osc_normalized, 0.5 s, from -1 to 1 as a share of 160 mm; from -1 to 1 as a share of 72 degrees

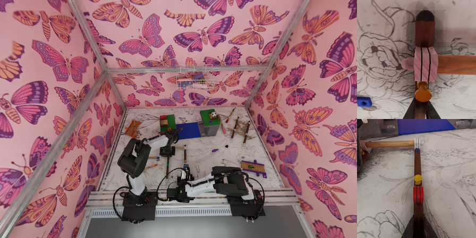R 150 35 22, 86 -4 -50, -5 -100 -1, 12. L 257 150 15, -1 0 -100, -3 -100 0, 12. Camera -121 73 886, 64 0 -77, -2 -100 -1

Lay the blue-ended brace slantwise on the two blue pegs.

[-0.005, 0.004, 0.006, -0.002, 0.001, -0.001, 0.33, -0.002, -0.005, 0.000, 0.000, 0.000, 0.000, 0.32]
